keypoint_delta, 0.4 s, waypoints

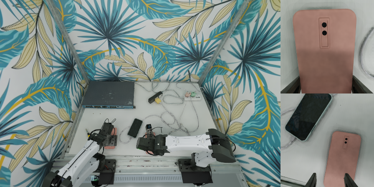R 63 807 237, -15 88 46, 98 7 19, 42. L -206 869 257, 2 96 28, 100 -2 -1, 74. Camera 897, 1 78 62, 100 -1 0

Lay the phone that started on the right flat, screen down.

R501509499524503509516493504 L497510493478504492507499490
